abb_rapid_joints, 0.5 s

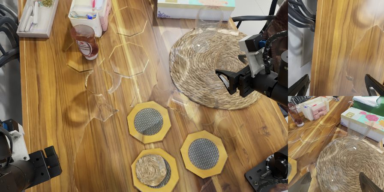R joints 1 45 30 -15 -3 -1, 297 -298 178, 87 6 -49, 7 -100 0, 82. L joints -9 85 71 -57 0 0, 324 263 149, 33 -4 -94, -15 -99 -1, 93. Camera 138 71 714, 34 -20 -92, -51 -86 0
T_ROB_R: MoveAbsJ [0.9,44.6,30.3,-14.6,-2.6,-1.2], vmax, fine, tool0;
T_ROB_R: g_MoveTo 81.8;
T_ROB_L: MoveAbsJ [-8.6,84.8,71.4,-57.4,-0.4,-0.1], vmax, fine, tool0;
T_ROB_L: g_MoveTo 92.7;

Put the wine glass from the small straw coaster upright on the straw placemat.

T_ROB_R: MoveAbsJ [-18.0,64.4,34.7,-1.9,-1.6,-1.0], vmax, fine, tool0;
T_ROB_R: g_MoveTo 75.9;
T_ROB_L: g_MoveTo 92.8;
